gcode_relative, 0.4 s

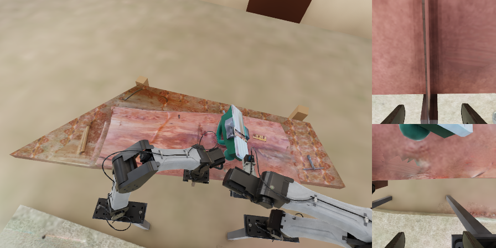R 118 -163 137, 37 0 -93, -1 -100 0, 62. L 163 10 13, 0 1 -100, 0 -100 -1, 61. Camera -98 45 872, 54 4 -84, 10 -99 2

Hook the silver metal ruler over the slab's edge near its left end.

T1 G91 G1 X0.0 Y0.0 Z0.0 A0.0 B0.0 C0.0 S61.9
T2 G91 G1 X-0.2 Y0.2 Z0.3 A0.0 B0.0 C0.0 S61.8
